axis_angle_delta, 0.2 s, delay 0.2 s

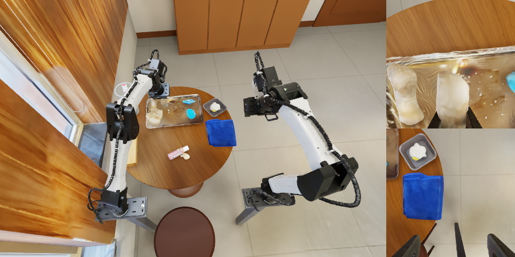R 284 -262 249, 47 0 -88, 0 -100 0, 69. L 530 124 86, 32 -14 -94, -7 -99 12, 22. Camera -193 2 900, 53 -2 -85, -7 -100 -3

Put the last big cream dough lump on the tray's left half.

right position: 0.0 0.0 0.0; gripper: 6.9
left position: 0.6 0.5 -3.0; rotation: 0.11 0.01 0.99 4.0; gripper: 1.9
